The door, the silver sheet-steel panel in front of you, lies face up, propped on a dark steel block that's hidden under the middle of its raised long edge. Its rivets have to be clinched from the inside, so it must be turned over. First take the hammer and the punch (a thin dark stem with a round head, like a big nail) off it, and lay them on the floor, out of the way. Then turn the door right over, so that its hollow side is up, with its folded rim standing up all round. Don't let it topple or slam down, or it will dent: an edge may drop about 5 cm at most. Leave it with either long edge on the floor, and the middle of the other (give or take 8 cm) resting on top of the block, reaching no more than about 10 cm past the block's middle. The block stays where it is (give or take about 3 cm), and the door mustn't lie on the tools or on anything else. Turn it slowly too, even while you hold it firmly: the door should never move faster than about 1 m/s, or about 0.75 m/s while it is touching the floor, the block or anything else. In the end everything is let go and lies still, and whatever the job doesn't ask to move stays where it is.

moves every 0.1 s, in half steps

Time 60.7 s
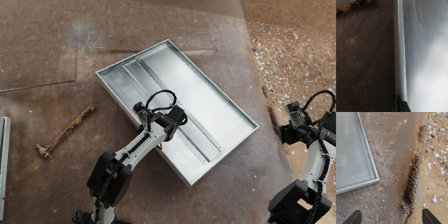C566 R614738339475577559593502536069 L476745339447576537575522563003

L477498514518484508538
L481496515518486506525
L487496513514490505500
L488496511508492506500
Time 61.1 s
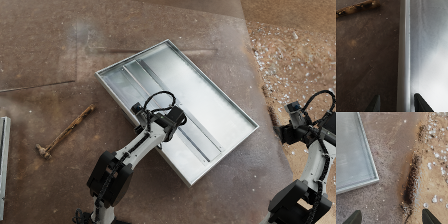C566 R614738339475577559593502536069 L474745341443572539571518569039

L491496506503496505500
L516470488
L539446472
L524420455508502500500
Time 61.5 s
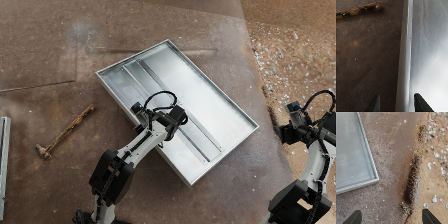C566 R614738339475577559593502536069 L475743341442571539568517571039

L502402440518504498500
L463396429526502496500
L439382432535500494500
L432380440541502492500
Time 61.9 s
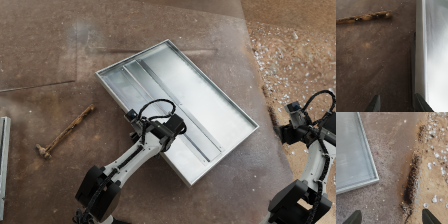C566 R614738339475577559593502536069 L471734333443568545568509573039

L436390447543504492500
L462422468534504494500
L485446489522504497500
L502468501512504499500
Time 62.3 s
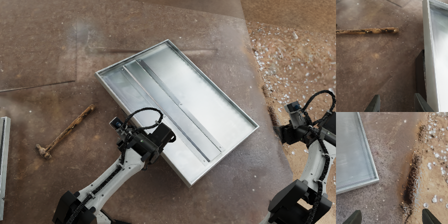C566 R614738339475577559593502536069 L463723326444562555568496573039

L507478503508504498500
L506478501508504498500
L506480501506506499500
L506480501506504499500
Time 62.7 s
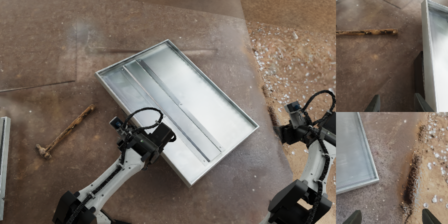C566 R614738339475577559593502536069 L463722326444561556568495573039

L506482499506504499500
L506484499504504499500
L502486500
L500492500
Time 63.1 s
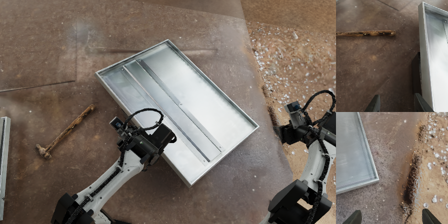C566 R614738339475577559593502536069 L463720326445560558569493572040

L500496502
hold
hold
hold
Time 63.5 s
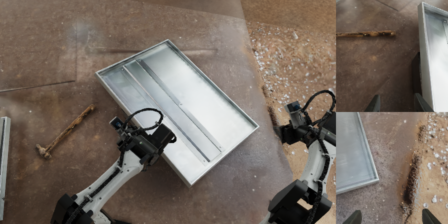C566 R614738339475577559593502536069 L463720326445560558569494572040

hold
hold
hold
hold
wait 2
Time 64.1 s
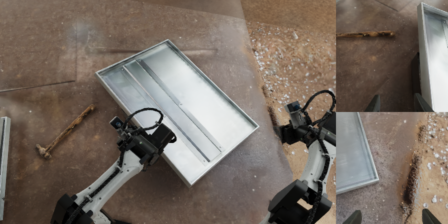C566 R614738339475577559593502536069 L463720326445560558569494572040

hold
hold
hold
hold
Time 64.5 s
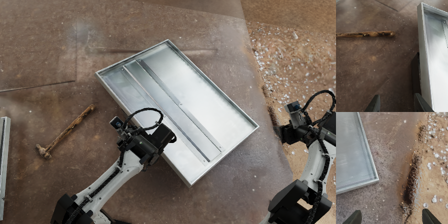C566 R614738339475577559593502536069 L463720326445560558569494572040

done
